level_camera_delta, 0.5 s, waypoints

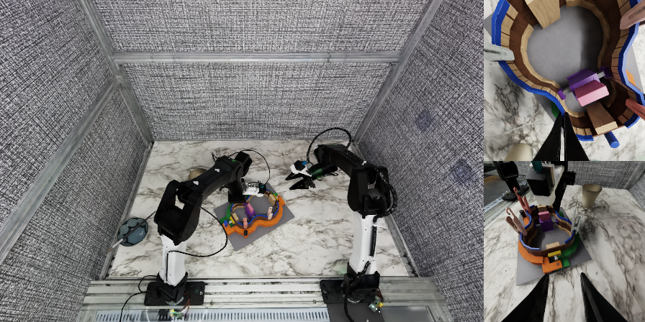R 207 774 519, -85 51 -15, -19 -2 98, 43. L -9 805 452, 17 99 1, 3 0 -100, 3. Camera 880, 0 77 64, 100 0 0

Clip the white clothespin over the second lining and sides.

R506500496499499498501 L500500500500500500497
